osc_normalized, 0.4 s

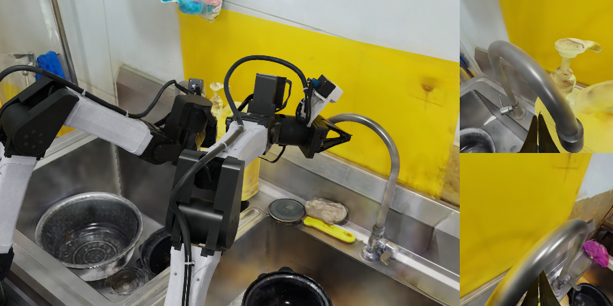R 608 -134 249, 77 -60 -24, -60 -80 8, 0. L 548 201 181, 81 54 -24, 55 -84 -3, 0. Camera -285 -614 874, 63 54 -56, 66 -76 0

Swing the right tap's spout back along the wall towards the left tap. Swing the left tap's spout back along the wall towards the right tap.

[-0.072, 0.033, -0.002, -0.010, 0.001, 0.028, 1.00, -0.193, 0.034, -0.071, -0.090, -0.040, -0.294, 0.78]
